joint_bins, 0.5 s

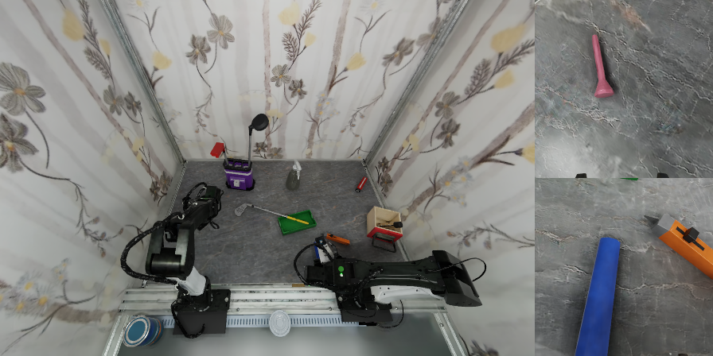R joints 81 66 35 -59 39 62, 129 -172 88, 62 -11 -78, 23 -92 31, 53. L joints -4 93 53 -38 -30 -55, 305 374 66, 20 50 -84, 81 -56 -14, 35. Camera -112 73 897, 63 -2 -78, -1 -100 1

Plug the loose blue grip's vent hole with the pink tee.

164 124 115 126 133 188 136 130 124 122 132 123 114 94
